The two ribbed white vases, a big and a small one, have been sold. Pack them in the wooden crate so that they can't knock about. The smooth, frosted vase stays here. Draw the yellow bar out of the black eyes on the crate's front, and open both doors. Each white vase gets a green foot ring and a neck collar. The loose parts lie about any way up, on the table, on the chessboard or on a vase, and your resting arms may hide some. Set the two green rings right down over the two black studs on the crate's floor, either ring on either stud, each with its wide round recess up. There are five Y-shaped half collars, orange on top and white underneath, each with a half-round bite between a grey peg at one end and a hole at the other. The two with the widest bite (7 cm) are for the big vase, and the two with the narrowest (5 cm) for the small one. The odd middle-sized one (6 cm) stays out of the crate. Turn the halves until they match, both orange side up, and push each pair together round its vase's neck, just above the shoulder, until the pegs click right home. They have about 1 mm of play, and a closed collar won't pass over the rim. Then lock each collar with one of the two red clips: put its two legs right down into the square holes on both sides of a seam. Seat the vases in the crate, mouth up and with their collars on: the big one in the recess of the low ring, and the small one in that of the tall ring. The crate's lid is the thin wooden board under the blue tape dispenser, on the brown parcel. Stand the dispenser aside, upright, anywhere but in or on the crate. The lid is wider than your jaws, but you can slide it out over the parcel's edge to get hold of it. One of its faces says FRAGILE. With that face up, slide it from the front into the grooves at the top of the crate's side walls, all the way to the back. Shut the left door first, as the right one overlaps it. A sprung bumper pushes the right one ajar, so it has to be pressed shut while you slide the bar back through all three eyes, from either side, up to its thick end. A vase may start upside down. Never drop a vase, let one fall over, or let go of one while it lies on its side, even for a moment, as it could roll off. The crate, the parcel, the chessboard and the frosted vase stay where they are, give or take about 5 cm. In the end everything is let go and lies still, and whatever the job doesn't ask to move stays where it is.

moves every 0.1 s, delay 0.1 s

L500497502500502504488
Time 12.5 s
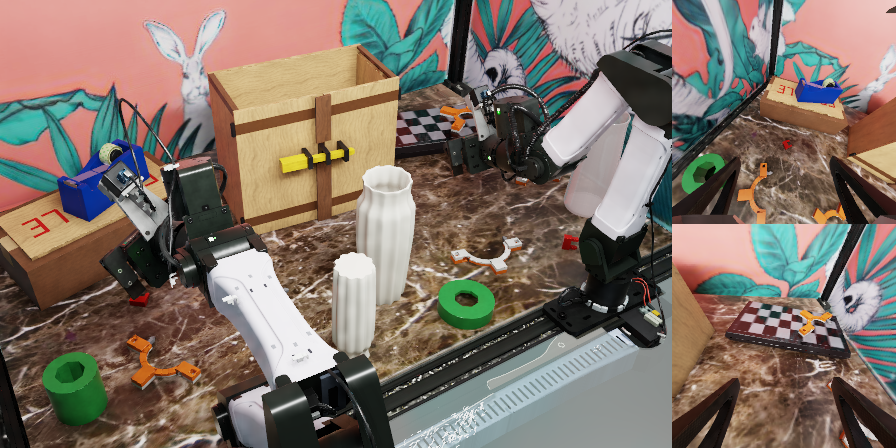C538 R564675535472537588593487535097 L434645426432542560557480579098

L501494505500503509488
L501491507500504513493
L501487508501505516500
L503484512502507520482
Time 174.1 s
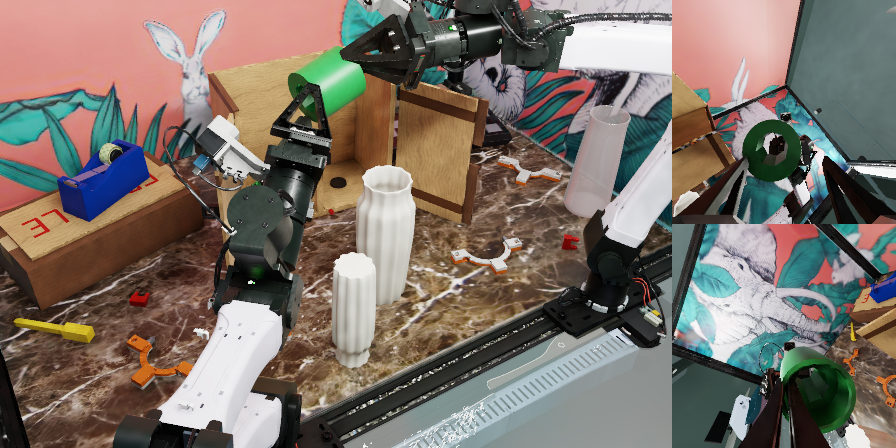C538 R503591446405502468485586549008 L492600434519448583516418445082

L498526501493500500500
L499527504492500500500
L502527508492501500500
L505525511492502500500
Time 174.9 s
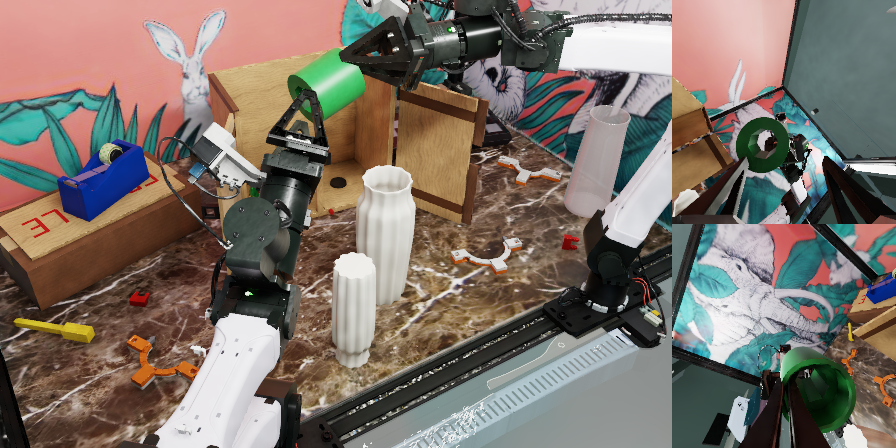C538 R503592447405503469486585550008 L491600431519445582516420443082

R501498500 L503523510493501500500
R501498500 L503523510492501500500
R501497500 L503524511492501500500
R501497499 L503524511492501500500
R501497499 L503524511492501500500
R501497499 L503523511492501500500
R501497499 L503524511492501500500
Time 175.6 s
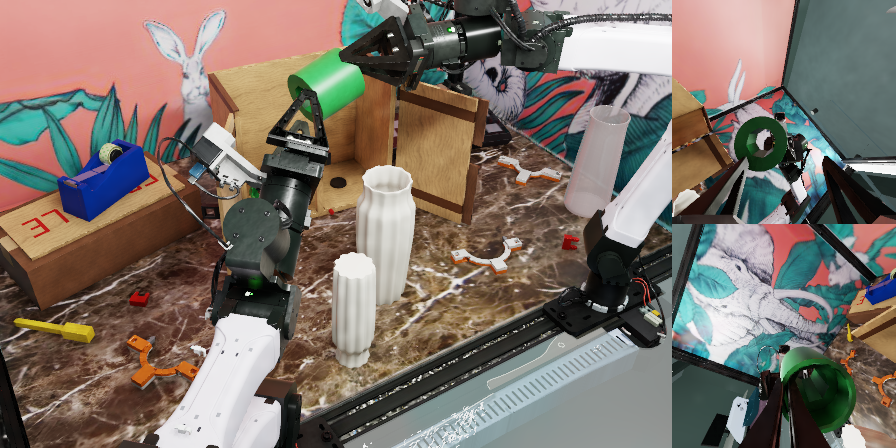C538 R502592447405503470486585550008 L491600431519445582516420443082

R501497499 L502521510493501500500
R501497499 L502518508494501500500
R501497499 L502517508494501500500
R501497499 L502517508494501500500
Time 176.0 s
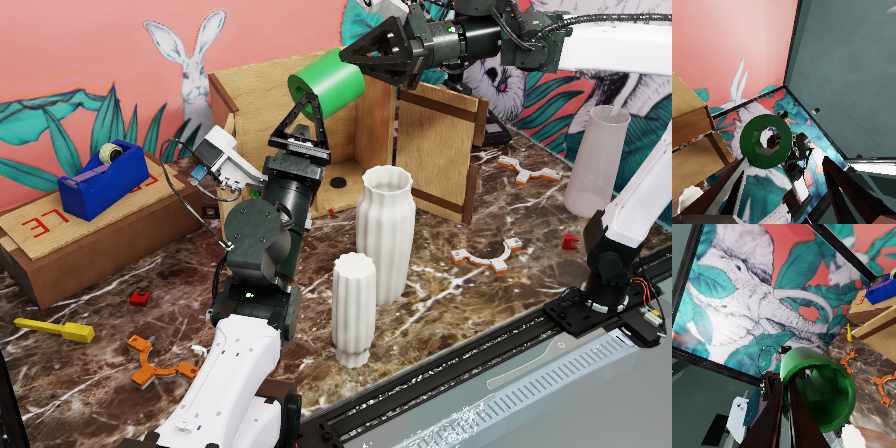C538 R502592447405503470486585550008 L491601432519446582516419444082

R501497499 L502517508494501500500
R501497499 L502517508494501500500
R501497499 L502517508494501500500
R501498499 L502515507495501500500
R501498499 L501510505496501500500
R501498499 L501505502
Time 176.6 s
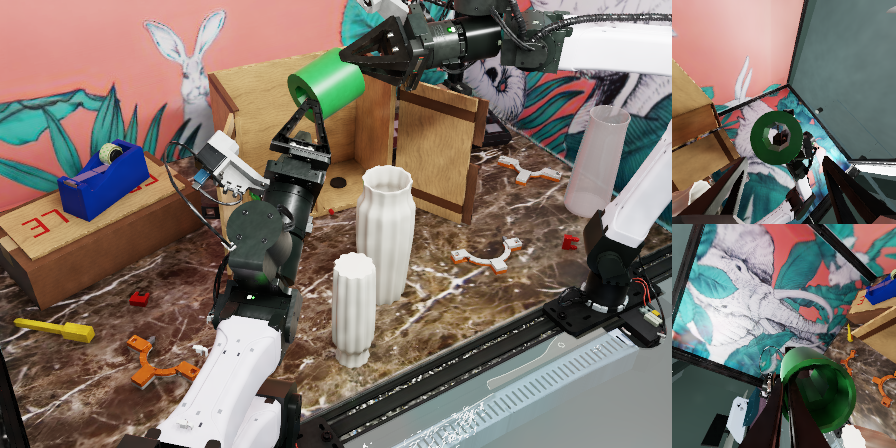C538 R502592447405503470486585550008 L492605434519450584516417446082

R501498499 L501502501
R501498499
R501498499
hold
R504505502502500499492 L500503499496499502486
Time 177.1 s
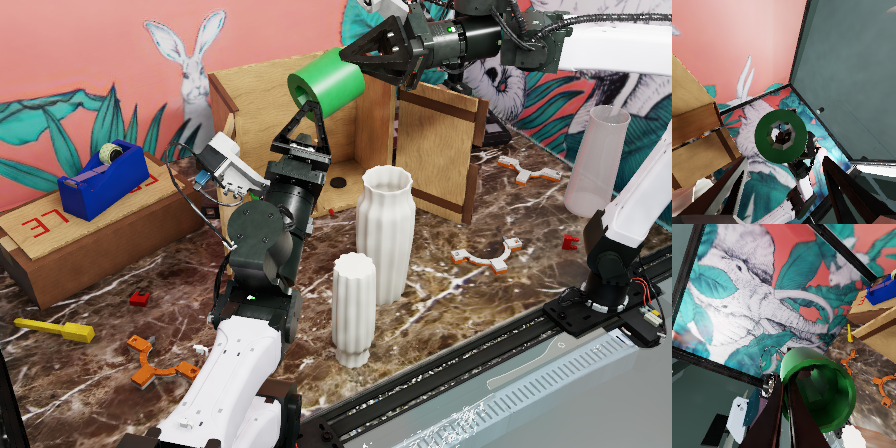C538 R502592447405502470486585550008 L492605434520450585516417447082

R507511505504501497492 L499505499493497505486
R510517506506501496492 L498505497491496508492
R512520507506501495492 L497501496491494509500
R513529512507501491492 L496500493489494511482
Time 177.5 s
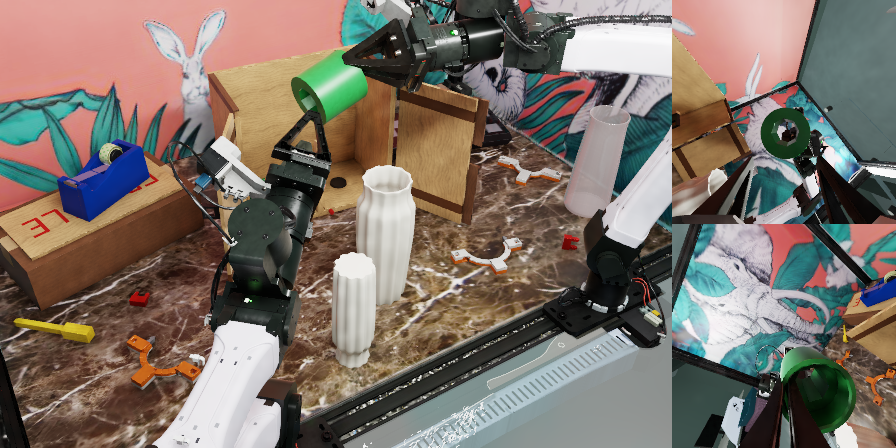C538 R504594449404505471488583554008 L492608434521459589521413455069

R513537518508501488492 L495504491486495513482
R510535517507501488492 L494505492488495512490
R506532523507502487492 L495508492487497512491
R503528528508503486492 L496512493486499512491
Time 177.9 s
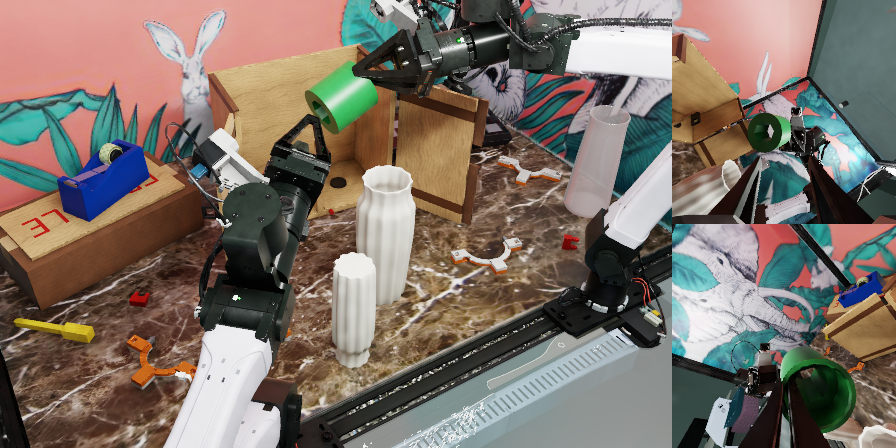C538 R507602455404515476497579561008 L491609432521472593531411466048

R502524535508504486492 L497509490486500513495
R500520536508504486492 L497506490488501512500
R501517531508502487492 L497506491488501511500
R502516526507501487492 L495509493488500511500
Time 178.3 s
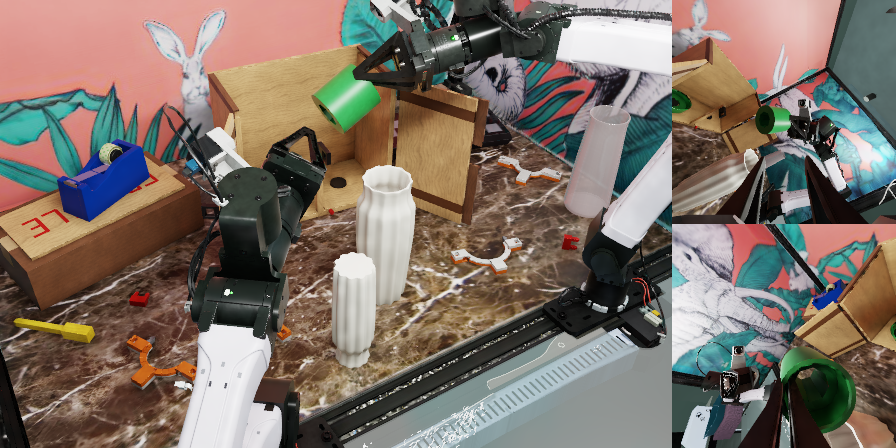C538 R507607467405526484509574566008 L490611431522486597539411478043

R503516525506501487492 L495509494488500511500
R502517526506501486492 L494507494488501511500
R502517528506502486492 L493505494489500510500
R503518529506503485492 L493503492490501510500
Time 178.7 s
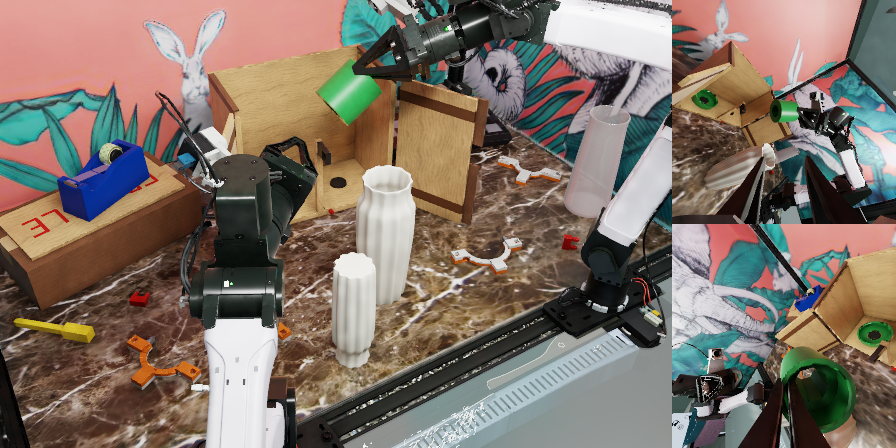C538 R507610477407536490518567572008 L486615430519501598547412492043

R504519530507504485492 L495502491491503510500
R504522534508505482492 L489503491489501511500
R504524538509505480492 L485503491487500512500
R504523532507504482492 L490502492489502511500
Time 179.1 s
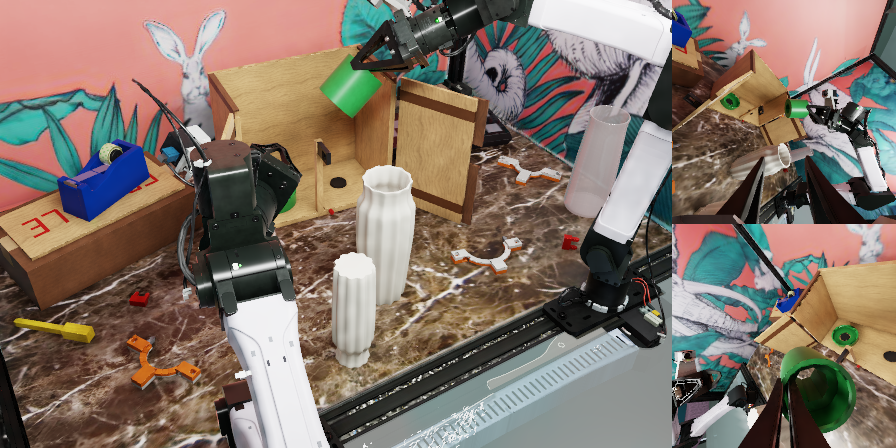C538 R507613489413549499531556577008 L478616428511516598555417508043

R506529532507503480492 L488504491487502512500
R507533532507503478492 L484507490485501513500
R506528526505502481492 L487504491488501511500
R507528521504502482492 L490504492490502511500
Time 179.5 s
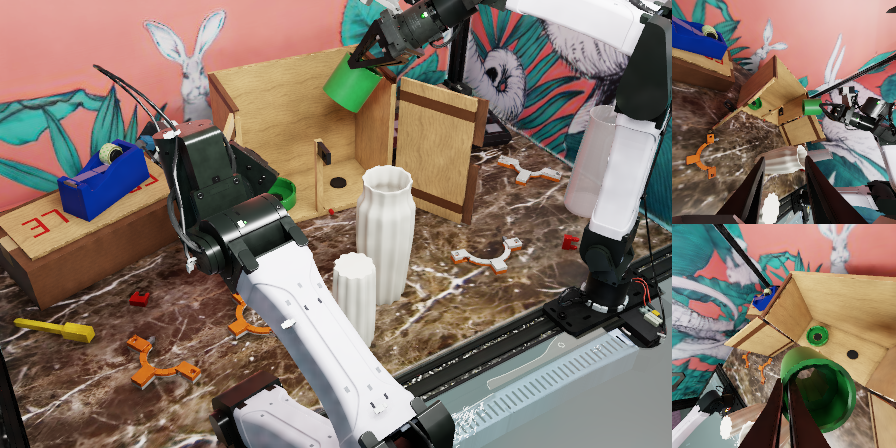C538 R507618498420559507540545579008 L471618426504530595560423522043

R508528515503501483492 L494505492491504511500
R507526514503501484492 L490501493491502512500
R506527516503502484492 L485499494491501513500
R505530514503502484492 L484501493490500513500
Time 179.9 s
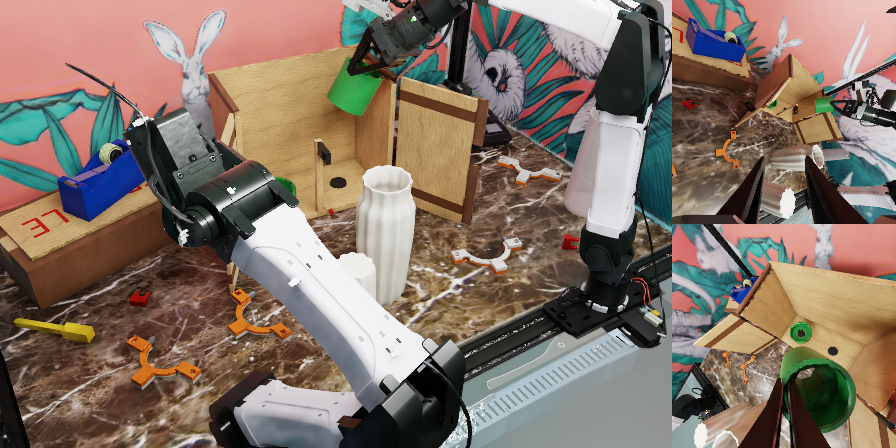C538 R507624504428568512547535581008 L466620425501541591565431531043

R504532512502502484492 L480503492489498513500
R503533509502501484492 L478503491488497513500
R502533507502501484492 L476504490487496514500
R504540506502501483492 L474504489486495514500
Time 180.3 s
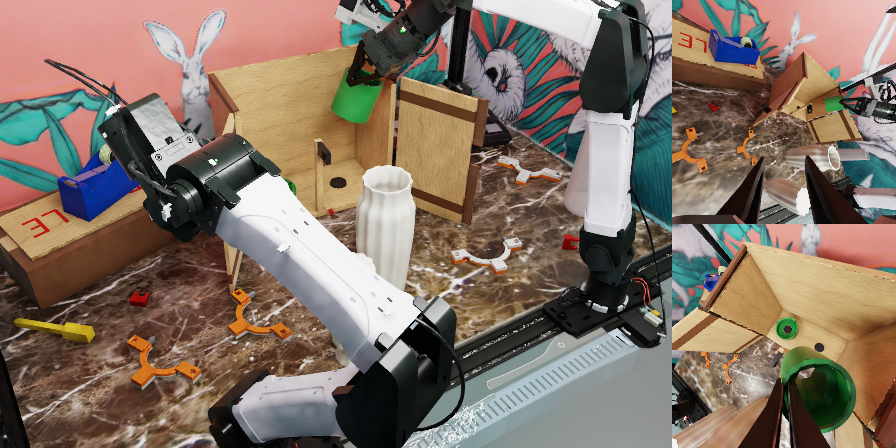C538 R507632509437576517552525582008 L460621424495551586570440539043

R505547503501501481492 L473505488485496515500
R506552501500502480492 L472504488485496515500
R503560501500502479492 L468504487484496516500
R500564501500502480492 L466503486483495517500
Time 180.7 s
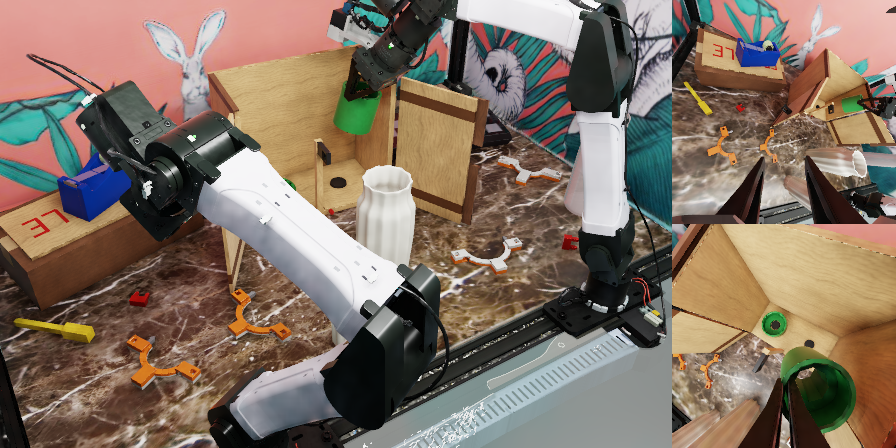C538 R506641512446582521556516582008 L452624422486561578574454550043

R499555501501502483492 L470501487485496516500
R499548499501501485492 L473503487484496516500
R500539498501501487492 L475505486484497515500
R501536496501501488492 L477505487485497514500
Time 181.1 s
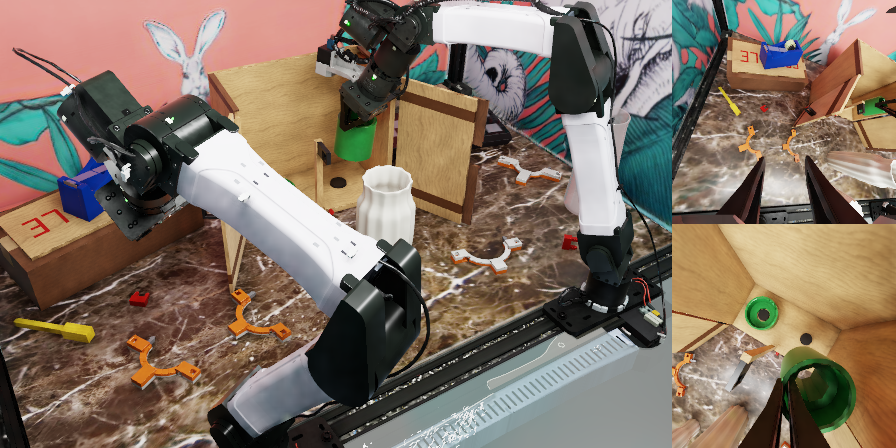C538 R504655513458588523558506581008 L443627419475571565576473559043

R504532495500501489492 L483502490488498511500
R506529494498501489492 L485500490490499510500
R506525494498501490492 L487497490491499510500
R506523494497501491492 L487497490491498510500
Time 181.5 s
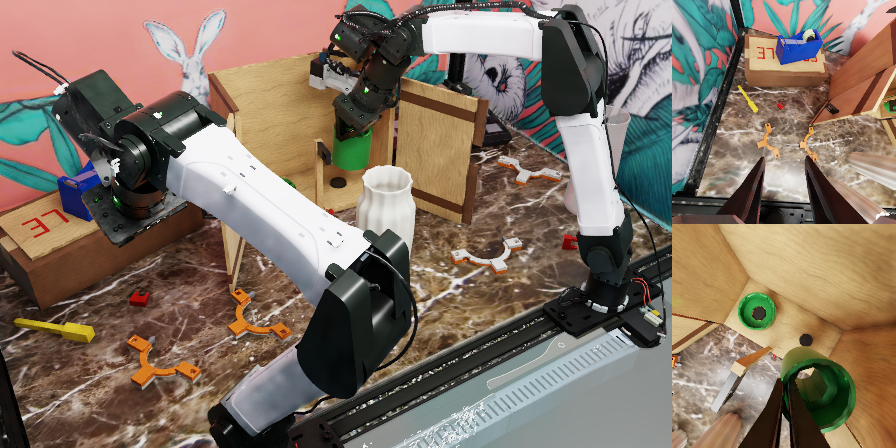C538 R503660512461589525558503581008 L439629417470576557576484562043

R506522493497501491492 L488497491492498509500
R506522493497501492492 L489497491492498509500
R507521493497501492492 L491495493494499507500
R507520493497501492492 L493496494495499507500
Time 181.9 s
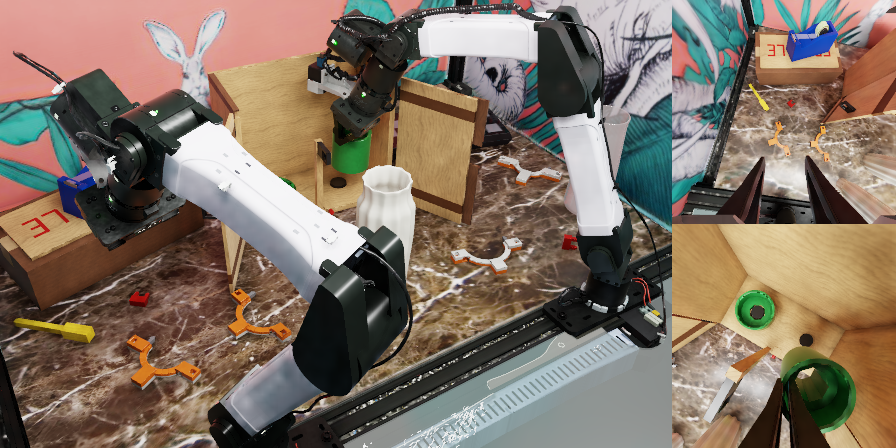C538 R502661512462589525558502582008 L436631414465579550576492565043

R508519493496501492492 L494498495495499506500
R509519493496501492492 L495498496496499505500
R509519493496501492492 L495498497497500504500
R509518493496501492492 L496497497498500504500
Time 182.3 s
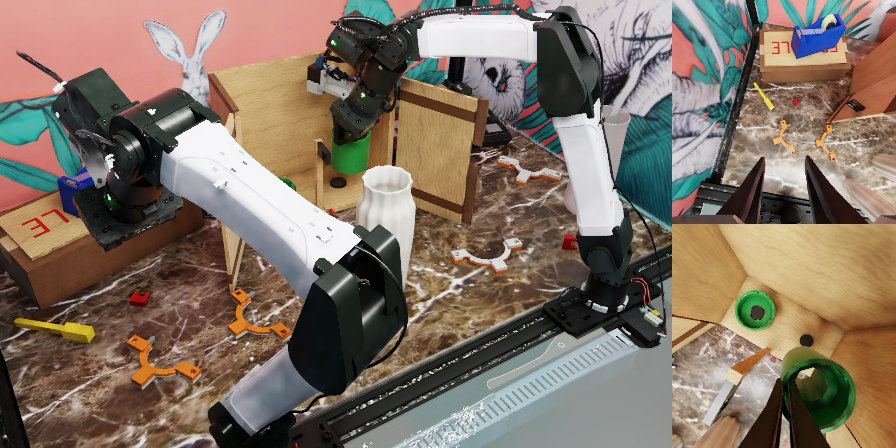C538 R502661512462589525558501582008 L435632414463580547576497565043

R509518493496501492492 L497497498499500503500
R509518493496501492492 L497496498499500503500
R509518493496501492492 L497497498
R509518493496501492492 L498496498499500503500
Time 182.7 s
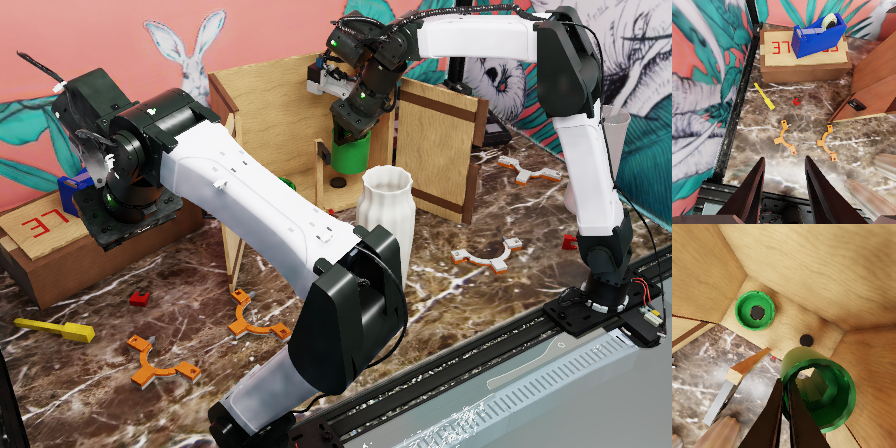C538 R502662512462589525558501582008 L435632414463580547576497565043

R509517493497501492492 L498496498500500503500
R508512494497501494492 L498496498500500503500
R506505496498501496492 L497497498
R504502497 L497497499
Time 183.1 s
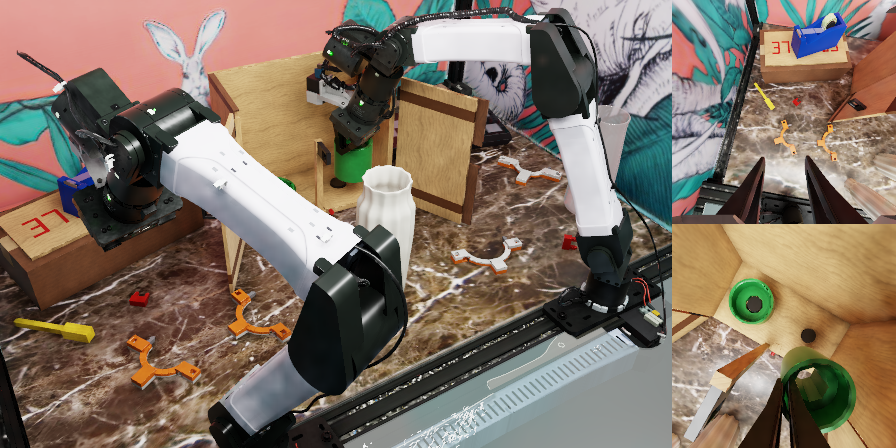C538 R503665511467591523558500581008 L435632414463580547576497565043

R504502498 L497498499
R503501499 L497497498
R502500499 L497497498
R502500499 L497497499
R502500499 L497498499
R502500499 L497497498
R502500499 L497497498
R502500499 L497498499
R502500499 L497497499
R502500499 L497498498
R502500499 L497498498
R502500499 L497497498
L497498499
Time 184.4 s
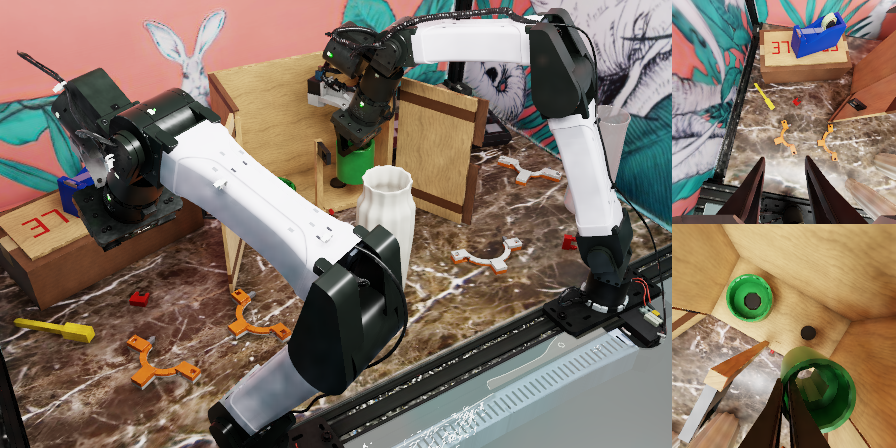C538 R504666511468592523559500581008 L435632414463580547576498565043

L497498499
L497498499
L497498498
L497498498
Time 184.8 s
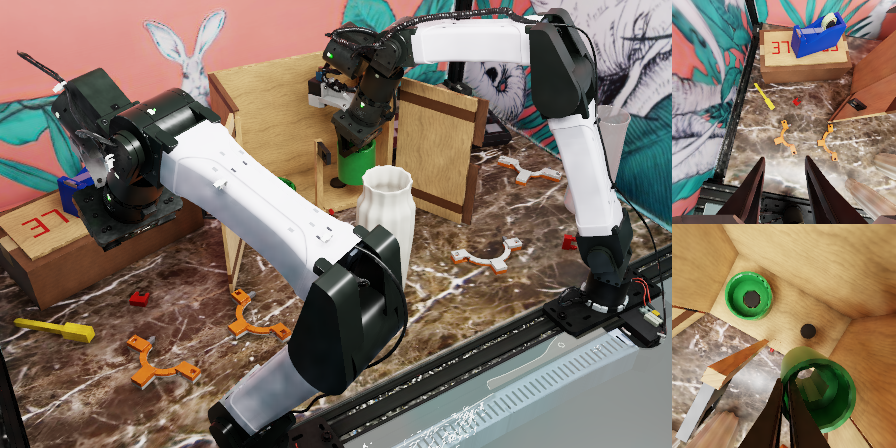C538 R504666511469592522559500581008 L435632414463580547576498565043

L497498499
R494495511502499503492 L497498499
R488493521504499505492 L497498499
R485496526504499505492 L497498498
R483501527504499504492 L497498498
R485505526503500504492 L497498499
R485507524502500503492 L497498499
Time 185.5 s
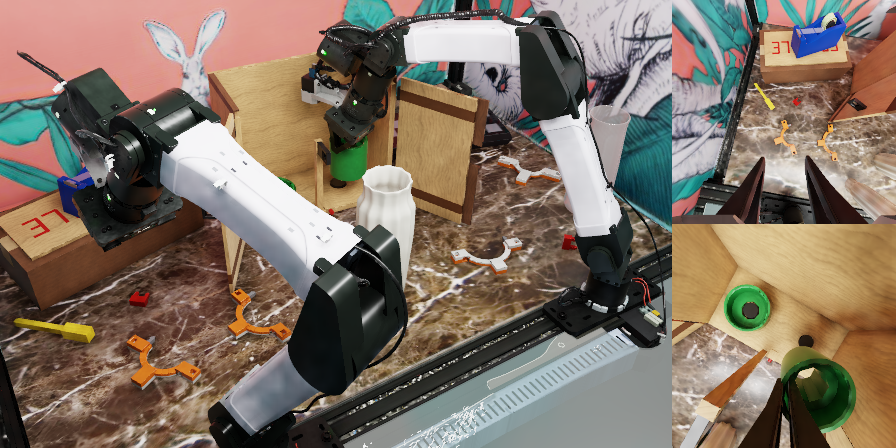C538 R500667515467591524558499581008 L435632414463580547576498565043

R484507522502499503492 L497498499
R483506521503499504492 L497498498
R488502516502499504492 L497498498
R491502514502499504492 L497498499
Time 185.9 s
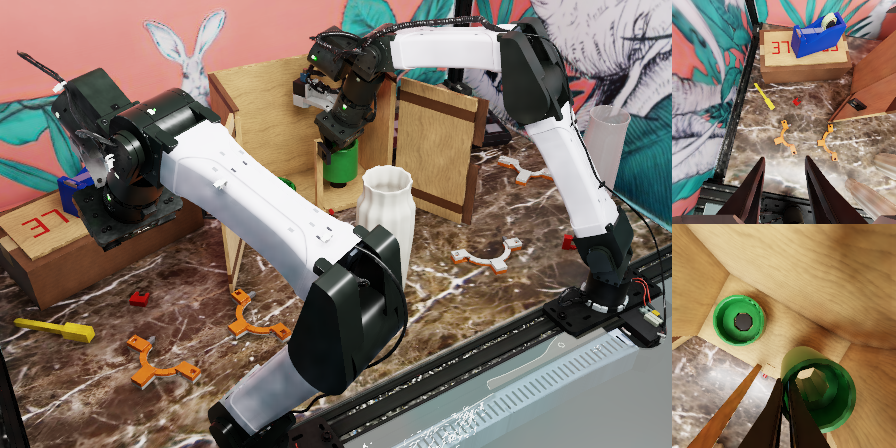C538 R497672520467591525559499581008 L435632414463580547576498565043

R492500513502500504492 L497498499
R494502511502500503492 L497498499
R496504509 L497498498
R498505508501500502492 L497498498
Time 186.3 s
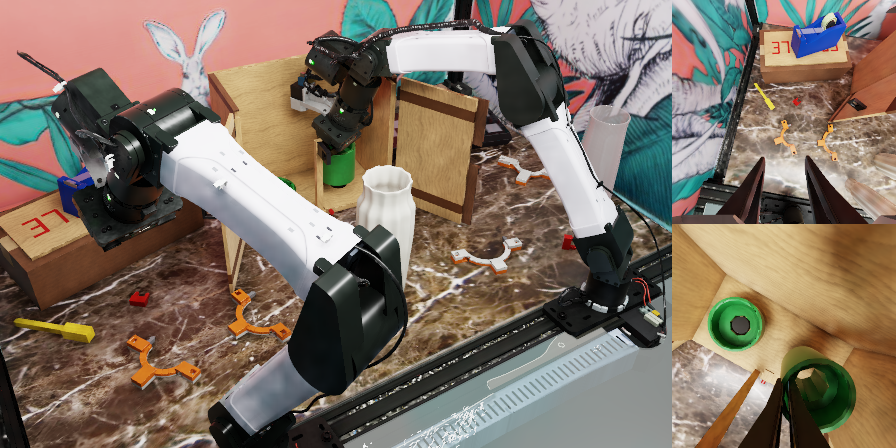C538 R495674521467591525559499581008 L435632414463580547576498565043

R500506507 L497498499
R501508506500499500492 L497498499
R503510504 L497498499
R504511504499499499492 L497498498
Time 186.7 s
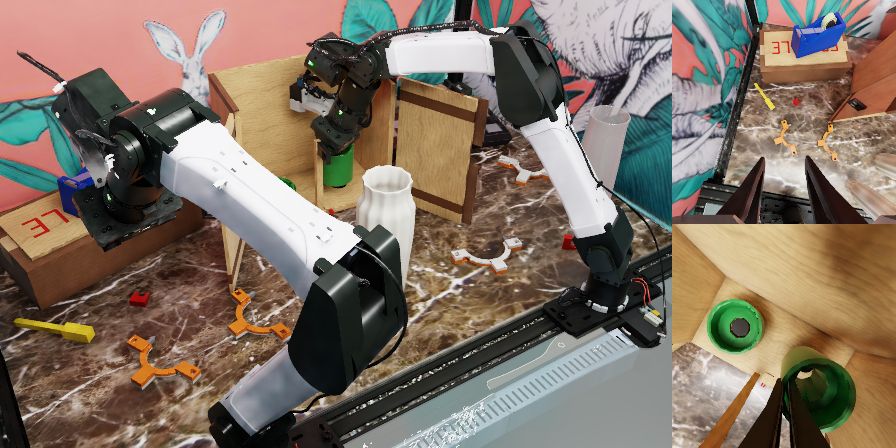C538 R495674521466591526559499581008 L435632414463580547576498565043

R504511504 L497498498
R504511504 L497498499
R504511504 L497498499
R504510504 L497498499
R504510504 L497498498
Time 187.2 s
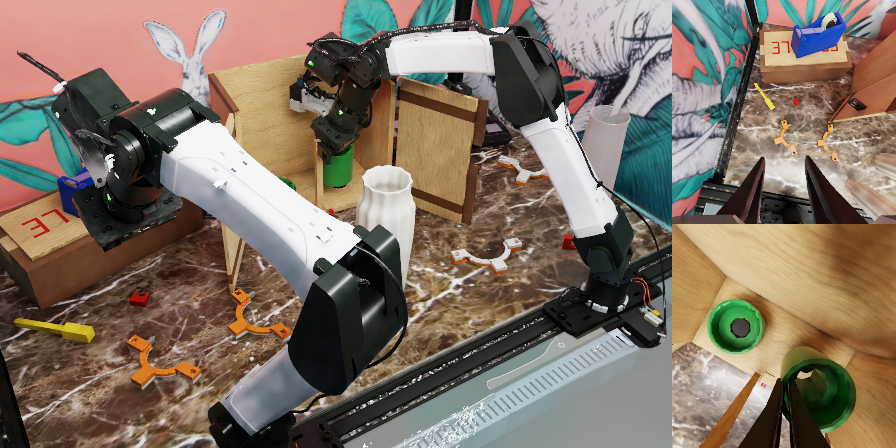C538 R495674521466591525558500581008 L435632414463580547576498565043

R504510504 L497498498
R505510504 L497498499
R505510505 L497498499
R505510505 L497498499
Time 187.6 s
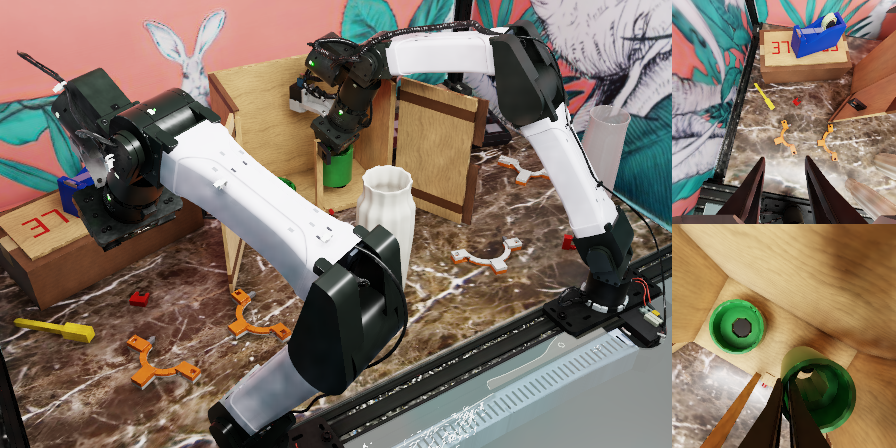C538 R495675521465591524558500581008 L435632414463580547576498565043

R505510505 L497498498
R505510505 L497498498
R505510505 L497498499
R505510505 L497498499
R505509505 L497498499
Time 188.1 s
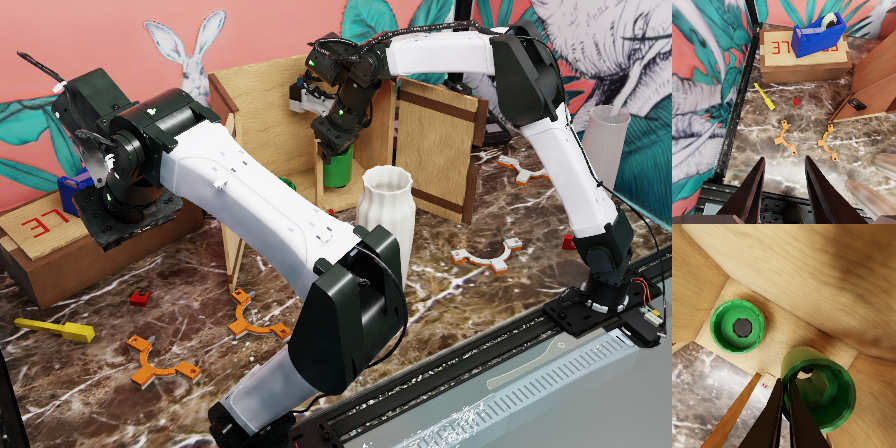C538 R494675521465591524558501582008 L435632414463580547576498565043

R505509505 L497498498
R506509505501502497492 L497498498
R506509505501502497492 L497498499
R506509505501502497492 L497498499
R506509505501502497492 L497498499
R506509505501502497492 L497498498
R506509505501502497492 L497498498
R506509505501502497492 L497498499
R506509505501502497492 L497498499
R506509505501502497492 L497498499
R506509505501502497492 L497498498
R506509505501502497492 L497498498
R506509505501502497492 L497498499
R506509505501502497492 L497498499
R506509505501502497492 L497498499
R506509505501502497492 L497498498
R506509505501502497492 L497498498
R506509505501502497492 L497498499
R506509505501502497492 L497498499
R506509505501502497492 L497498499
R506509505501502497492 L497498499
R506509505501502497492 L497498499
R506509505501502497492 L497498499
R506509505501502497492 L497498499
R506509505501502497492 L497498499
R506509505501502497492 L497498499
R506509505501502497492 L498498500
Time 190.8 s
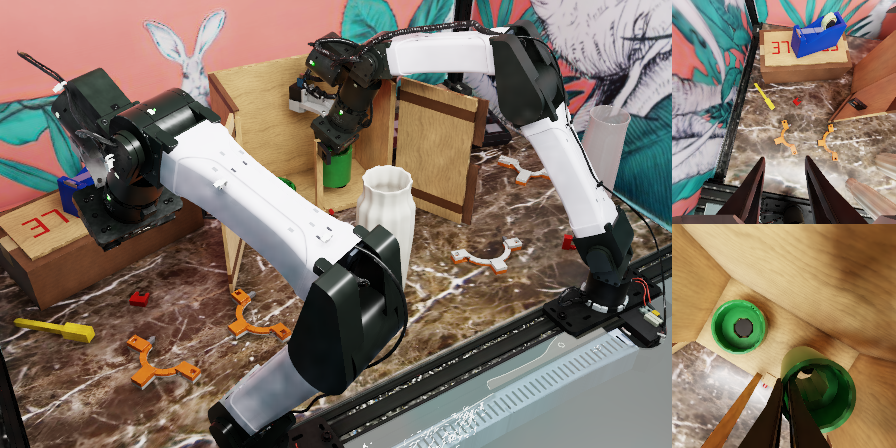C538 R494675521464590523557501582008 L435632414463580547577498564043

R506509505501502497492 L498498500
R506509505501502497492 L498498500
R506509505501502497492 L499498500
R506509505501502497492 L499498500
R506509505501502497492 L499498500
R506509505501502497492 L499498500
R506509505501502497492 L499498500
R506509505501502497492 L499498500
R509501504501500497492 L499498500
R512492504501499496492
R510487506502498497492
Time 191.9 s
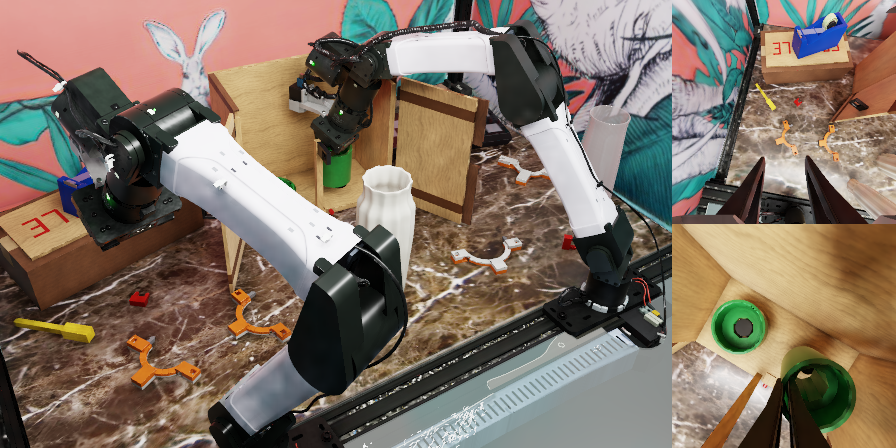C538 R494675521464590523557501582008 L434631414462580546576499564043

R508483507502498498492
R505485507
R499486504
R497491502501498503492
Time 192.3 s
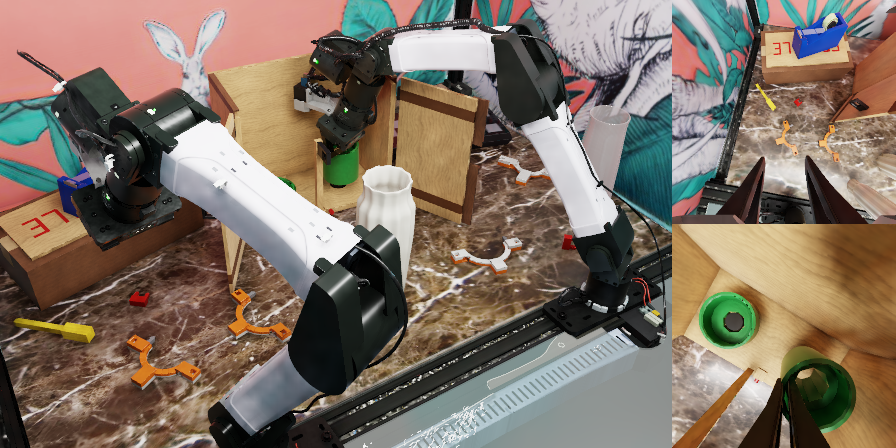C538 R498675523468592524556498583008 L434631413462580546576499565043

R496492500501499503492
R496493500
R497493500
R497493500500499502492
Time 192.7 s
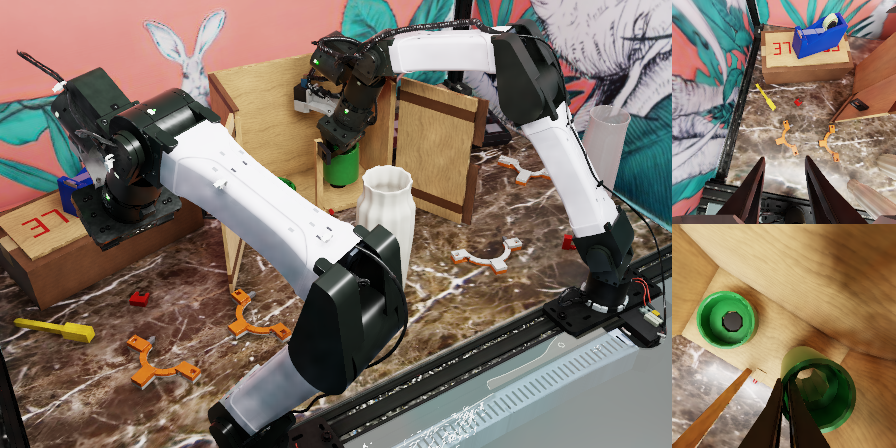C538 R498675523468592524556498583008 L434631413462580546576499565043

R496493500
R496493500
R496492500
R496492500
R496492500
R496492500
R496492500
R496492500
R496492500
R497493501
R497494500
R499496500
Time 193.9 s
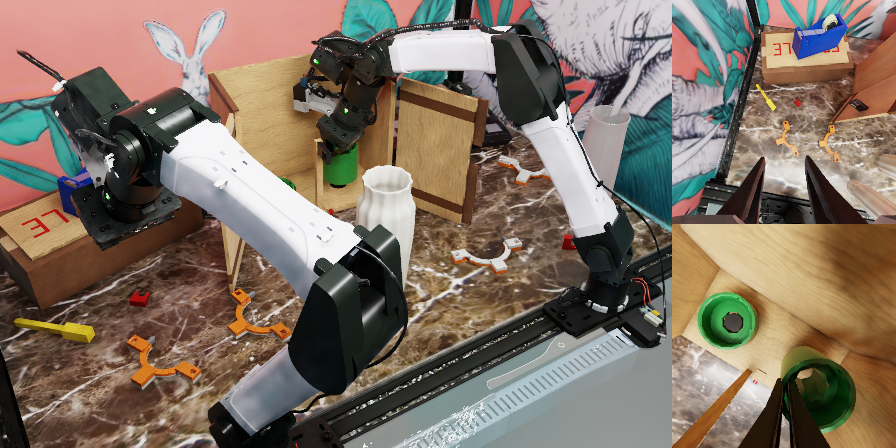C538 R497675523467591524555498583008 L434631413462580547576499565043

R499496500
R499496500
R499496500
R499496500
R499497500
R499497500
R499497500
R500497500
R499497500
R499497500
R499497500
R498498500
R498500500
R498501500
R498504499
R498505499500500501492
R499508499
R500511498
